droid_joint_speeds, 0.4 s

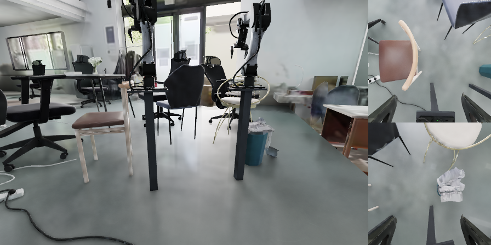R joints -11 69 71 -65 1 4, 273 -365 875, 44 -10 -89, -25 -97 -2, 92. L joints 12 78 98 -84 6 10, 278 356 961, 47 0 -88, 2 -100 1, 92. Camera -1016 303 745, 95 -18 -27, -19 -98 0

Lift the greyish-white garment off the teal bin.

[0.08, 0.00, -0.48, 0.38, 0.23, 0.49, 0.05, 0.00, 0.00, 0.00, 0.00, 0.00, 0.00, 0.00]
